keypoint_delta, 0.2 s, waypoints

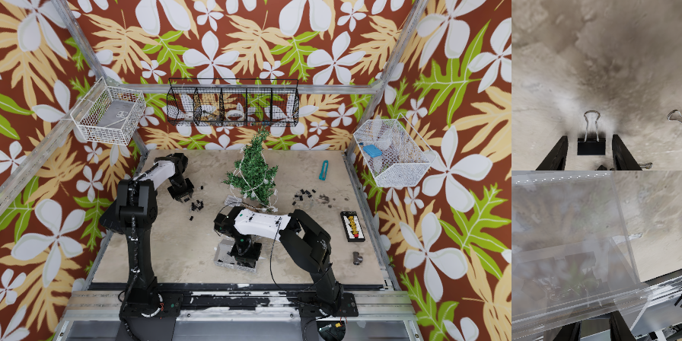R -18 847 242, 16 93 -32, 94 -24 -23, 25. L -330 877 550, 0 100 -1, 82 0 57, 37. Camera 891, 0 77 64, 100 0 0

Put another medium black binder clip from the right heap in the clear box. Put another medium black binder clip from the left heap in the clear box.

R501507501512497496489503500 L500500500504500502496500497
